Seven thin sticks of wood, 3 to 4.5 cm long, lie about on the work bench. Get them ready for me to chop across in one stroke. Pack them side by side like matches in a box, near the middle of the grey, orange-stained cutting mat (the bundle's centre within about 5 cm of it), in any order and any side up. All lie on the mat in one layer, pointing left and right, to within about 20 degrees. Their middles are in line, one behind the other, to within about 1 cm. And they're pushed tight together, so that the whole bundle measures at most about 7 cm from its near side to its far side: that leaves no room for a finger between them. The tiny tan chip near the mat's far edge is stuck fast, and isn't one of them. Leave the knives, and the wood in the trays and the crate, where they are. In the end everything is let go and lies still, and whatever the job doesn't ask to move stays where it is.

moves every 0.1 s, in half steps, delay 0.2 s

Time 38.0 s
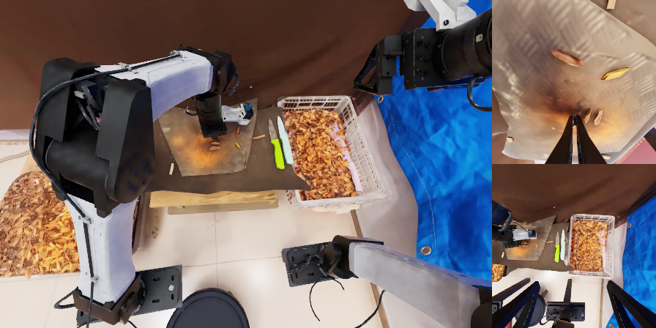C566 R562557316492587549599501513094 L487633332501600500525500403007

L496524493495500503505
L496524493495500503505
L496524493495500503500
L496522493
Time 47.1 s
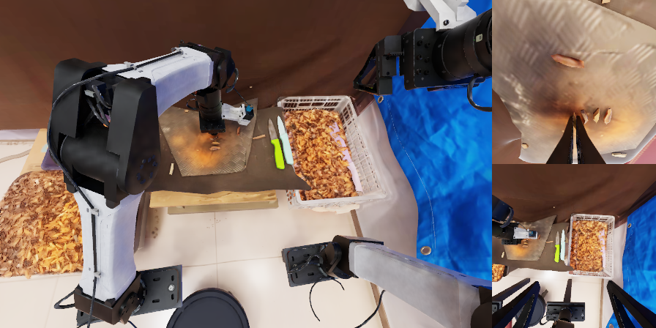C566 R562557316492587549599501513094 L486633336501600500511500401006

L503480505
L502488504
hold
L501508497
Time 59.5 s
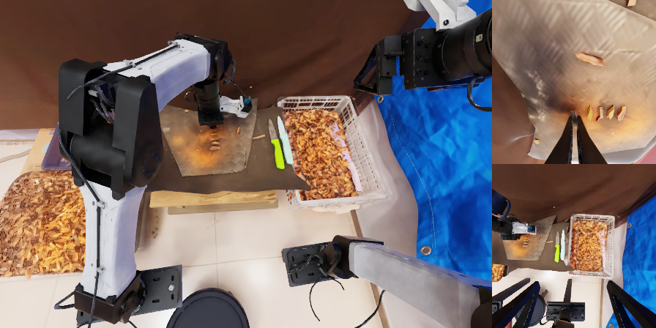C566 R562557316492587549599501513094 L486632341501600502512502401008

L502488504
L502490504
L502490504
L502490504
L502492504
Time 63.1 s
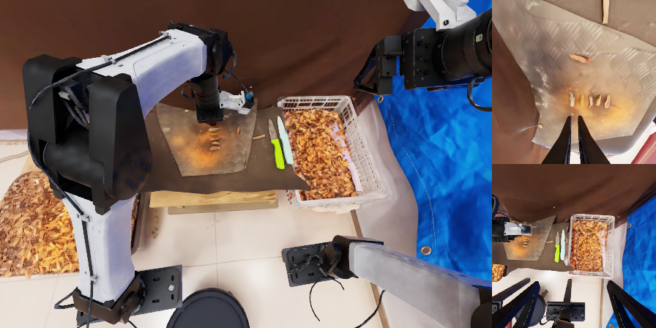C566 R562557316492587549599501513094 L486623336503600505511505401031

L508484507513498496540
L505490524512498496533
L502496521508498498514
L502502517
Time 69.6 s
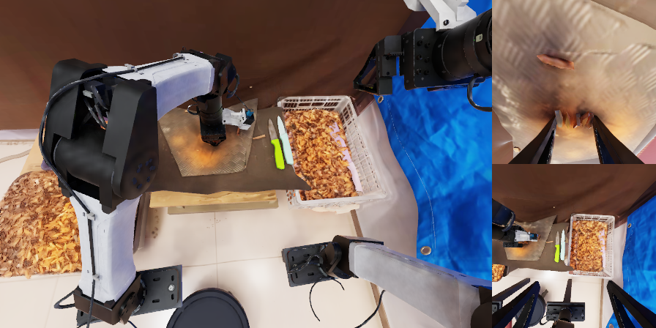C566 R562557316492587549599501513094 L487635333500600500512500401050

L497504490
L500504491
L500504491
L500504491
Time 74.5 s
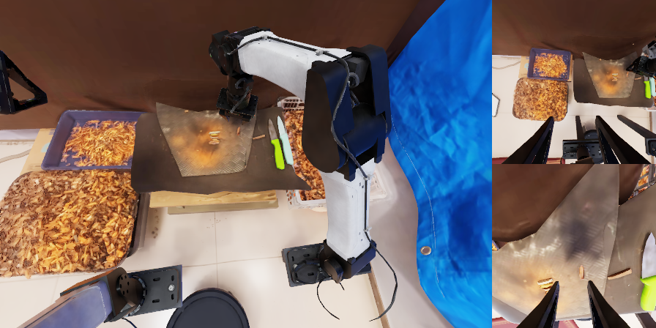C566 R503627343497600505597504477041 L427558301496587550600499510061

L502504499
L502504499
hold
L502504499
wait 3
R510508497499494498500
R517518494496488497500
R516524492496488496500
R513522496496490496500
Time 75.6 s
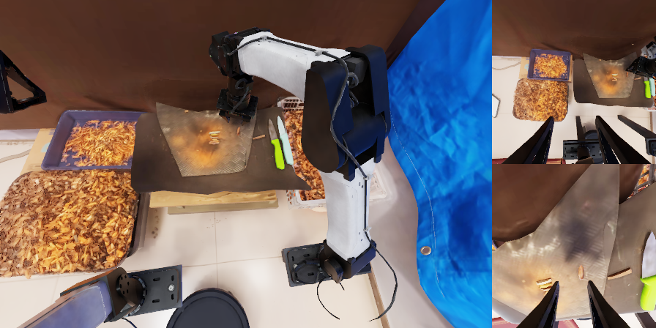C566 R503628342498600504598503479041 L427558301496587550600499509061

R509522500496494497500
R509524500496496497500
R507520501
R508518498496498497500
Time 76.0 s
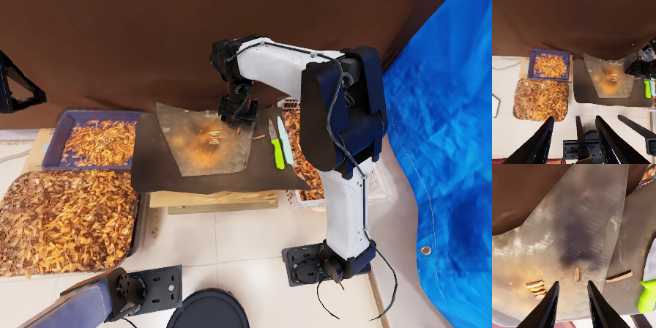C566 R504631340500600501598501482041 L427558301496587550600499509061

R508520498
R508518498496498497500
R509516500
R509514500
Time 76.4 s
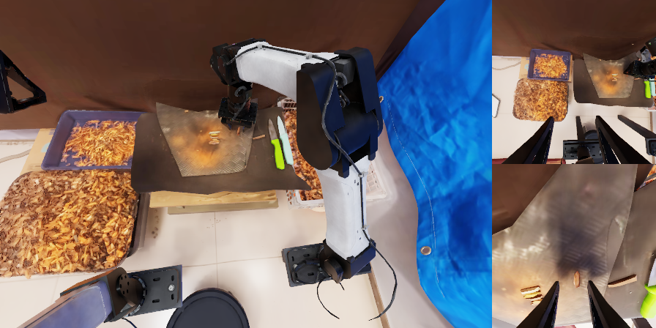C566 R504634340500600500598500482041 L427558301496587550600499509061

R507510501
R507506501
R507506501
R507504501
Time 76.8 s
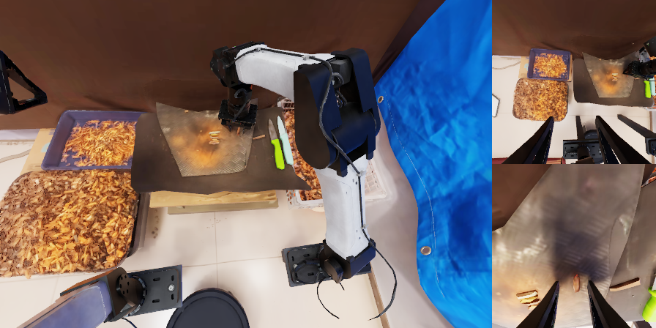C566 R504635340500600499598499482041 L428559301496587549600499509061

R507504501
R505504502
R505502502
R505502502
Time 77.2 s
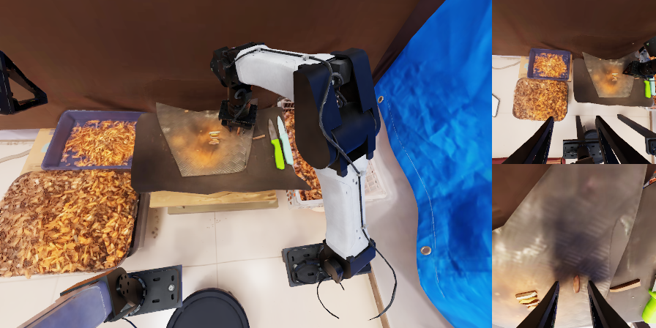C566 R504635340500600499599500483041 L428559300496587549600499509061

R505502502
R505502502
R505502502
R505502502
R505502502
R505502502
R504502500
R504502500
R504508500496502497500
R505512497
R506512499
R505512497
R505512497
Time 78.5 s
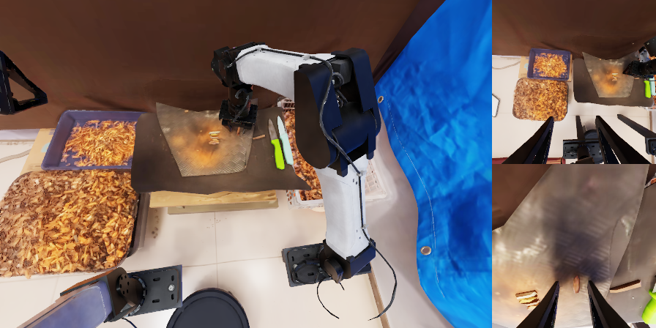C566 R505635340500600499599500483041 L428559300496587549600499509061

R505512497
R505512497
R505512497
R505512497
R505512497
R505510497
R505510497
R505510497
R505510497
R505510497
R504506498
R502504499501500497500
R502504499501500497466
R502504499501500497466
R503504496499500498482
R500498491
R500498491
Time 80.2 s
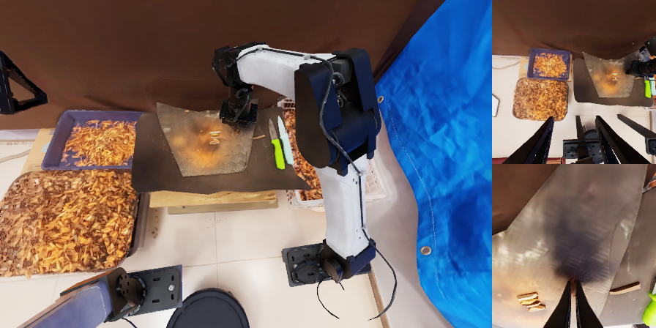C566 R505635341500600500599500483008 L428559300496587549600499509061

R500498491
R496464500505500502500
R490430507514500506500
R487400511521500512500
R486370516528500515500
R470374515527482518500
R458396514521462516500
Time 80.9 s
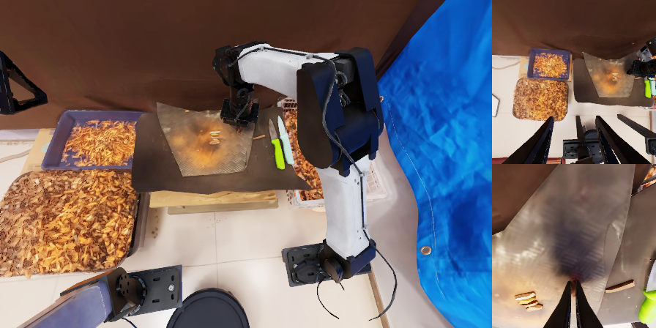C566 R507631341501600503598500482008 L428559300496587549600499509061

R447430506515428508500
R435446504513402503500
R426454504512382501500
R419466498511372499500
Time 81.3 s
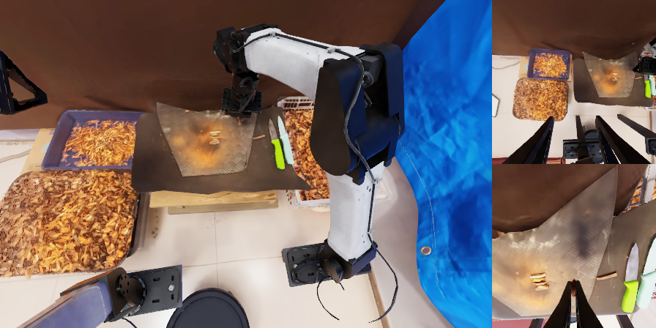C566 R504622344498600509599501511008 L428559300496587549600499509061

R421474495508368498500
R425474493507366496500
R426470495508366498500
R423470494508364498500
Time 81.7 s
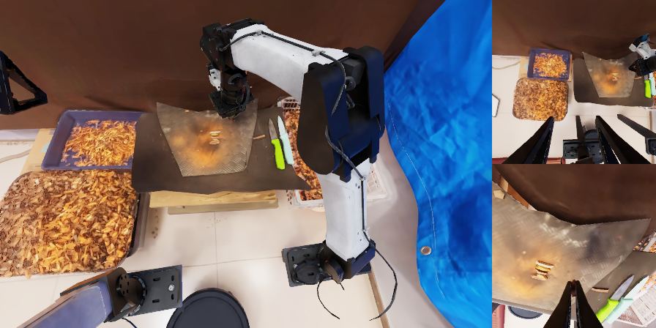C566 R497623344498600508581497559008 L428559300496587549600499509061

R424470491508364498500
R423472489507364496500
R431476488504382500500
R439478486503400501500
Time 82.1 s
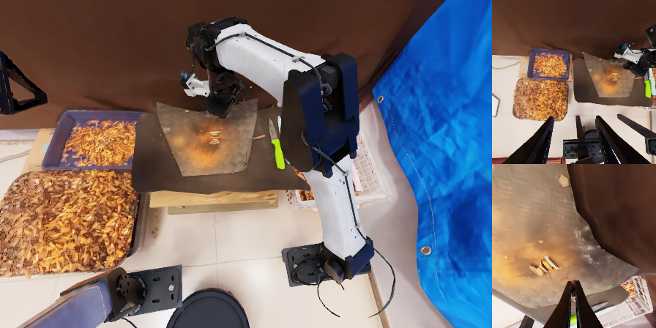C566 R489624346498600509525492596008 L428559300496587549600499509061

R456508479496432500500
R468538476488456499500
R470530477489474501500
R468508480494484505500
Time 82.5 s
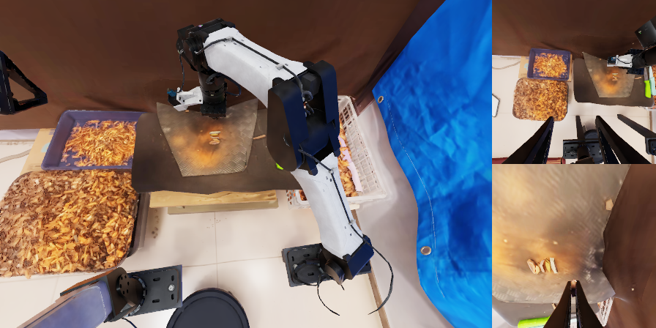C566 R487630345501600505495495600008 L428559300496587549600499509061

R463476485499488512500
R459460489503490514500
R459458489503490514500
R459458489503490514500
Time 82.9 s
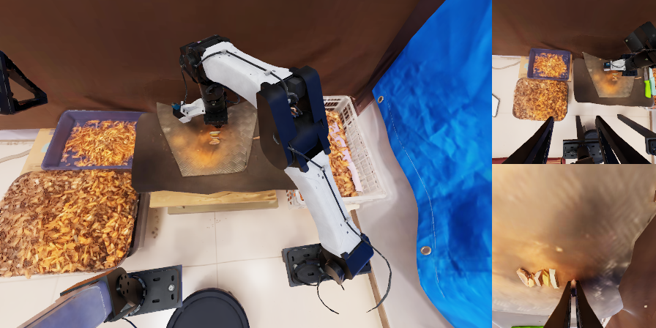C566 R488635344504600502492498600008 L428559300496587549600499509061

R462460490503492514500
R472464494502496513500
R486470498503498510500
R494472505504500507500
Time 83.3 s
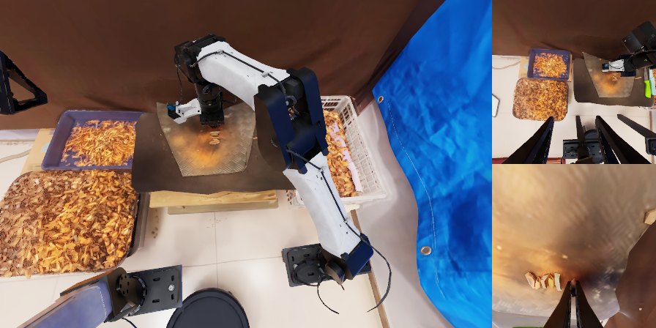C566 R484633342501600502488498599008 L428559300496587549600499509061

R498480505
R502494504
R504504503
R503508501
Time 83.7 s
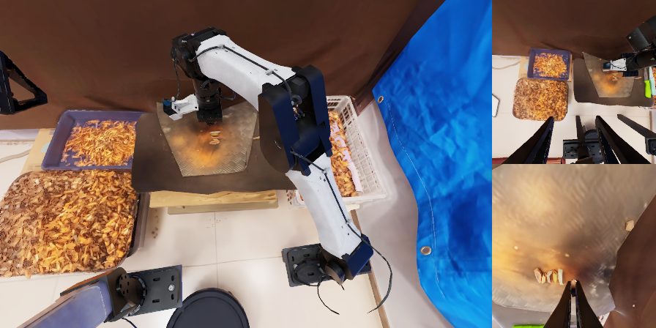C566 R483629343497600504488496599008 L428559300496587549600499509061

R503508501
R503508501
R503508501
R502508499
R502506499
R502506499
R502506499
R506524495496486496500
R512542492494472492500
R513548489491474491500
R514554488491484491500
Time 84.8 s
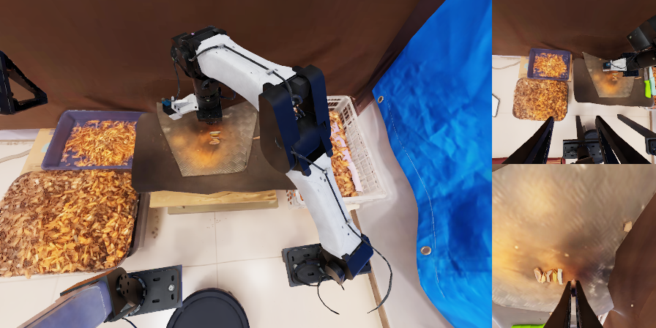C566 R483629343497600504484496599008 L428559300496587549600499509061

R512548492492492493500
R512544492492496493500
R509538496493498495500
R509534496495498494500
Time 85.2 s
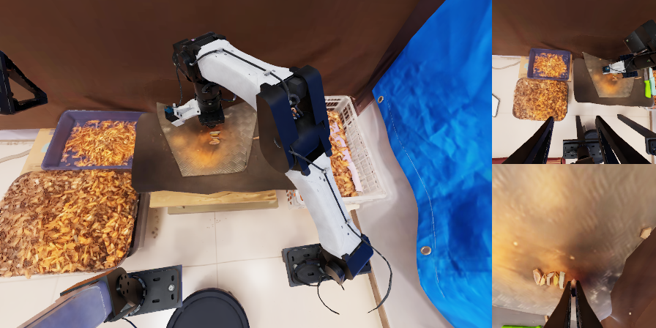C566 R483632342498600502477498597008 L428559300496587549600499509061

R509532496495500494505
R509530496495500494505
R509530496495500494500
R509526496495500494500
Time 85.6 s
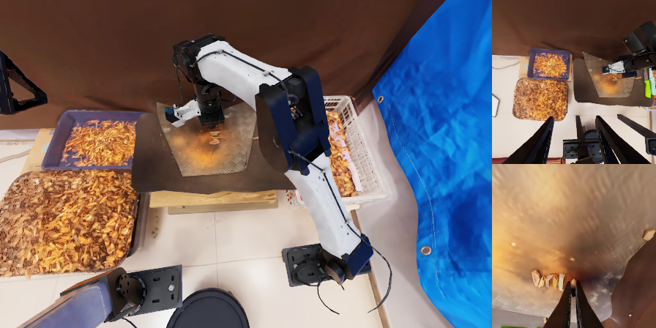C566 R483633342498600502476498597012 L428559300496587549600499509061

R507516496
R507510496
R502474504504500503500
R496438511511500508500
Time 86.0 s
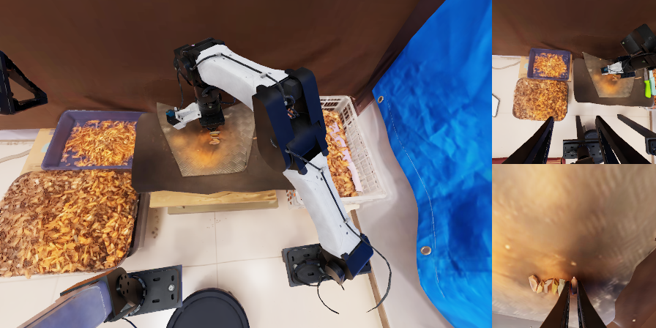C566 R484634342499600501476499597012 L428559300496587549600499509061

R493412513515500512500
R490386516519500515500
R488380517521500516500
R488382517521500516500
R513394512521498514500
R540402504517498512500
R588414496518496509516
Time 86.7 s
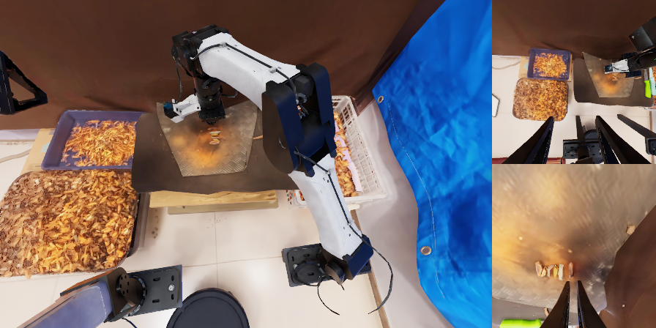C566 R485625342496600505476494597012 L428559300496587549600499509061

R618422499521494510516
R634438500522490509509
R631448506528488511500
R602466511528486511500
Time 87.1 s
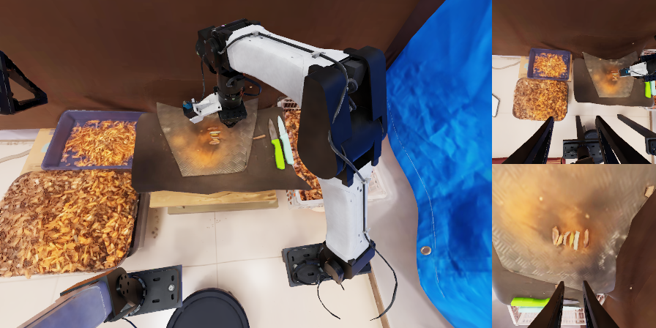C566 R504621338498600505476495597027 L428559300496587549600499509061

R575478512527486509500
R533520512513486504500
R507558505497490499500
R492544506497492499500
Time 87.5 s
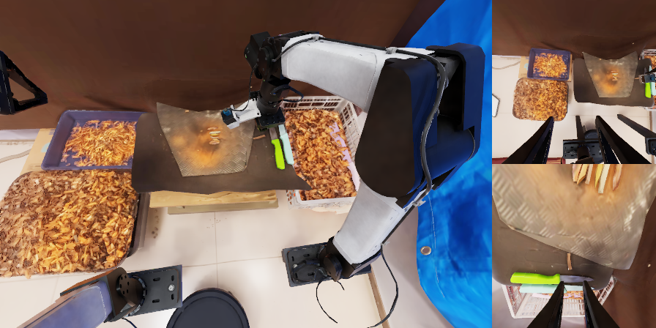C566 R522624336497600508473491596028 L428559300496587549600499509061

R491528504
R490494507504496504500
R489478510509498504500
R488478508507498505500
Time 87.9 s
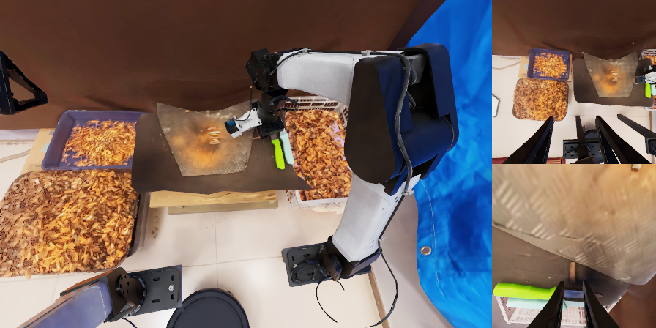C566 R523631336499600503471496596028 L428559300496587549600499509061

R490480507507498505500
R492480506506498504500
R491480504506500504500
R492484502
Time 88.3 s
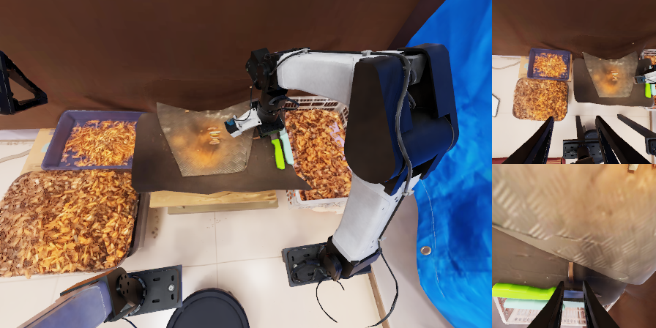C566 R522631337498600505470495595028 L428559300496587549600499509061

R494490501
hold
hold
hold
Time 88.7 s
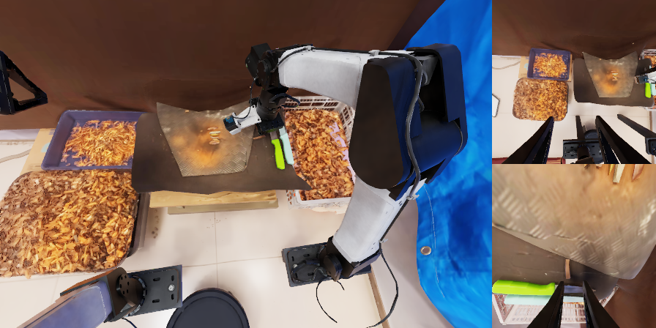C566 R521628337497600508470492595028 L428559300496587549600499509061

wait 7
R504520494494500496500
R506538490488498495500
R507546487486498494500
R506552486484498495500
R507544487487498496500
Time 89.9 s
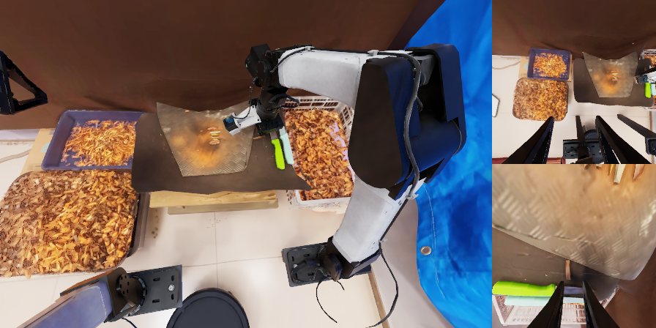C566 R521632336498600504470495595028 L428559300496587549600499509061

R506534490489498496500
R507530492491498496500
R507530492491498496500
R505526493492498497500
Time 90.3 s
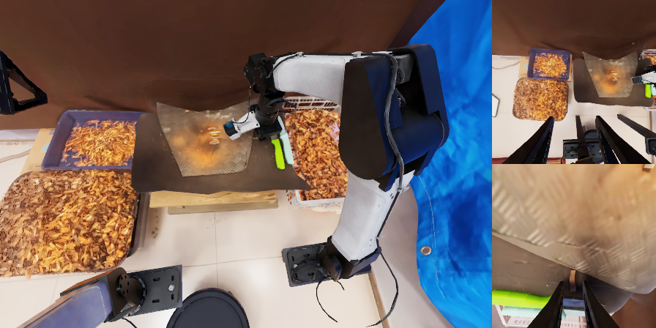C566 R522635335499600501470499595028 L428559300496587549600499509061

R504520496494498496500
R504516496495498498500
R504516496495498498500
R504516496495498498500
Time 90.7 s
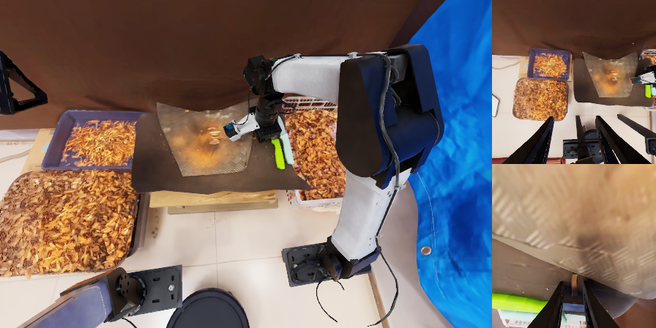C566 R522636335500600500470500595028 L428559300496587549600499509061

R504516496495498498500
R504516496495498498478
R504516496496498497478
R503516496496498497490
R503516496
R503514496
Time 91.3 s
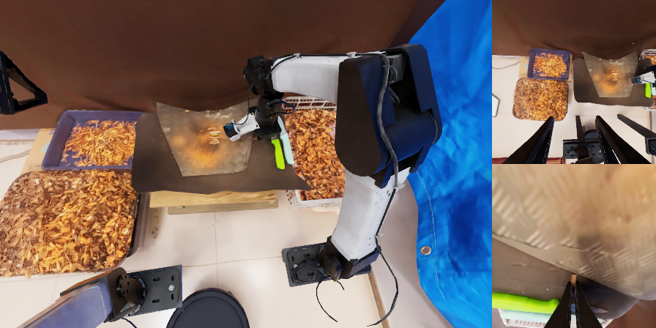C566 R522636335500600499470501595007 L428559300496587549600499509061

R504514496
R499474507510500502500
R495432521521500507500
R493402526530500512500
R491374531537500515500
R469388518531500513500
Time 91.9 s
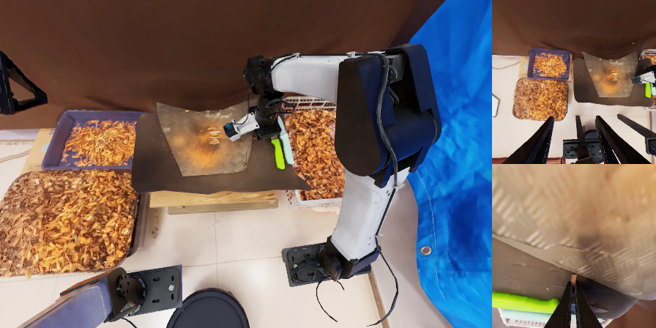C566 R521634335499600501470499595007 L428559300496587549600499509061

R448420499520502508500
R427456483507504505500
R412466477504508504500
R412472477503512505500
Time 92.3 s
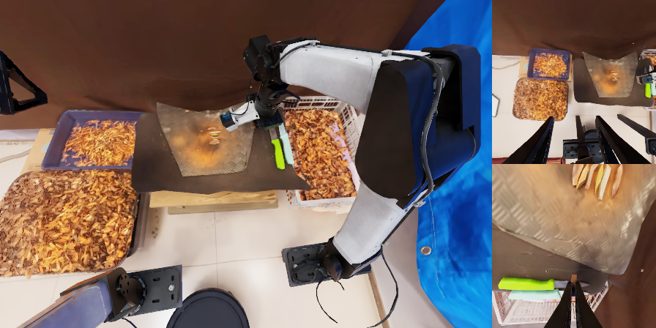C566 R515623336494599511468488594007 L428559300496587549600499509061

R438480484502514504500
R440484483502514504500
R435484481502514504500
R420482480502514504500
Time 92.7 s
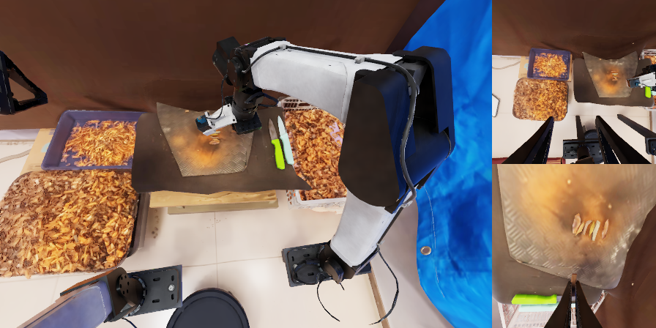C566 R503622331493599510469489595007 L428559300496587549600499509061

R431480483502512504500
R438484484502514504500
R451486487502514504500
R461486493502514504500
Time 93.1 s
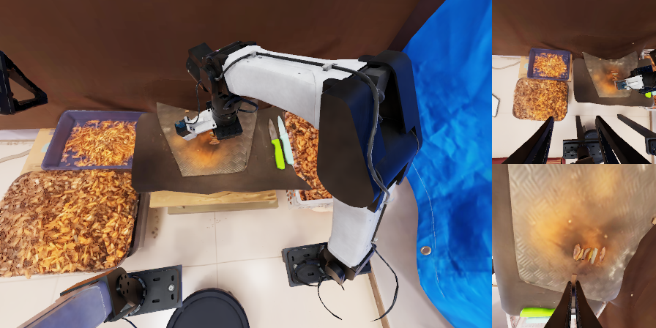C566 R491623327492599508471490595007 L428559300496587549600499509061

R475496495501510502500
R487504497500508500500
R496508502499506498500
R498508501499506498500
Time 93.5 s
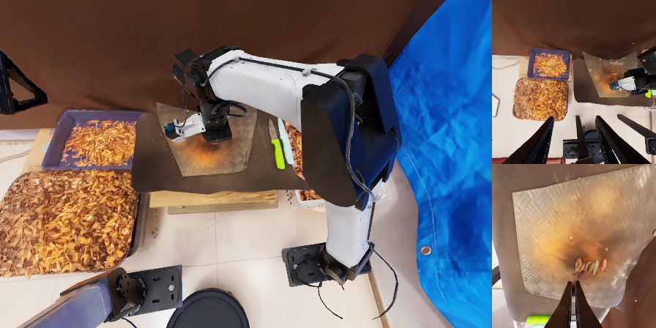C566 R487625325494600507474492596007 L428559300496587549600499509061

R496504502
R496498504502504499500
R496498504
R497502504500504500500
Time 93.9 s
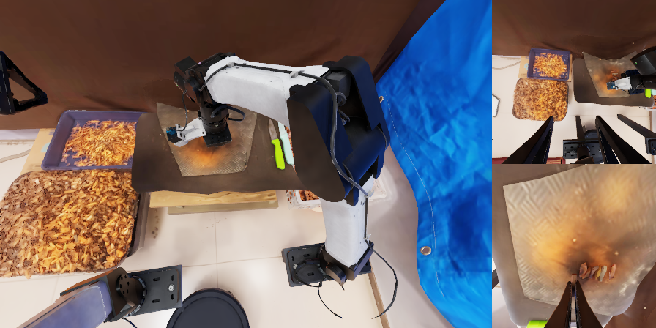C566 R487629325496600504475495597007 L428559300496587549600499509061

R496498504
R496492504
R494486505
R494484505504504503500
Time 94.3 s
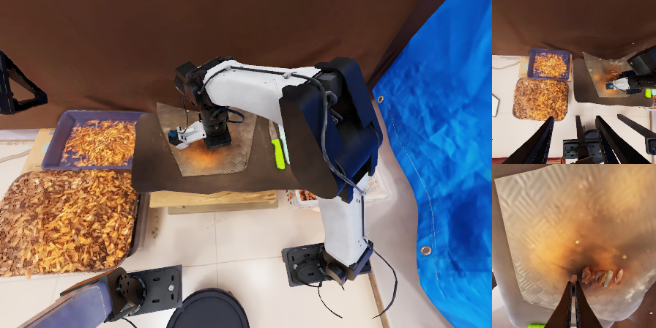C566 R488632324498600502475498597007 L428559300496587549600499509061

R492482506504504503500
R494484505504504503500
R492482506504504503500
R494482505504502503500
R494484505
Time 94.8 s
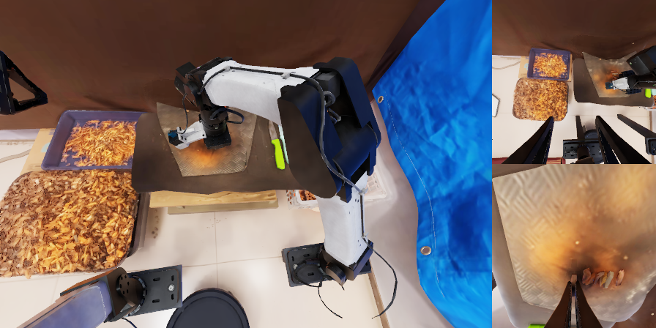C566 R488631324498600502476497597007 L428559300496587549600499509061

R496488502
R498490501
R498490501
R498490501
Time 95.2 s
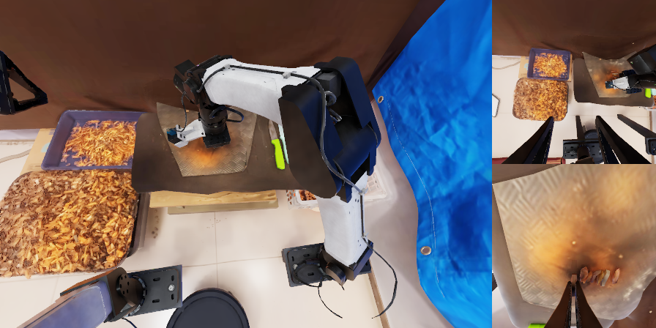C566 R487631325497600502477497597007 L428559300496587549600499509061

R499492503
R499492503
R499492503
R499492503
R499492503
R499494503
R499496503
hold
